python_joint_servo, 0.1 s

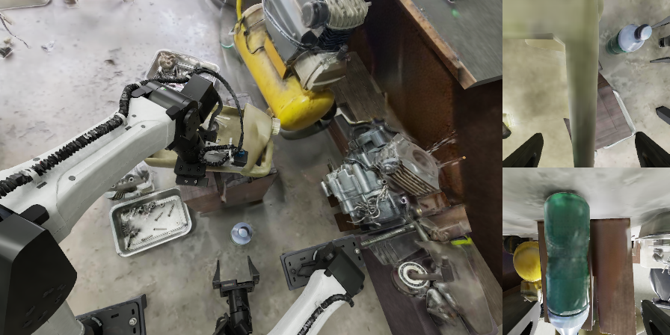R joints 115 170 74 -46 51 -31, 46 -58 128, 92 -11 -38, 12 99 0, 94. L joints -41 120 95 -63 13 70, 285 -28 387, -11 -20 -97, -93 37 3, 85. Camera 88 -22 928, 30 -20 -93, -25 -96 13
right.servo_j([2.010, 2.969, 1.287, -0.799, 0.895, -0.544])
right.gripper.move(0.094)
left.servo_j([-0.711, 2.088, 1.657, -1.093, 0.233, 1.224])
left.gripper.move(0.085)

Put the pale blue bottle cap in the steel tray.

right.servo_j([2.013, 2.973, 1.288, -0.818, 0.897, -0.533])
left.servo_j([-0.708, 2.089, 1.671, -1.125, 0.226, 1.227])
left.gripper.move(0.086)
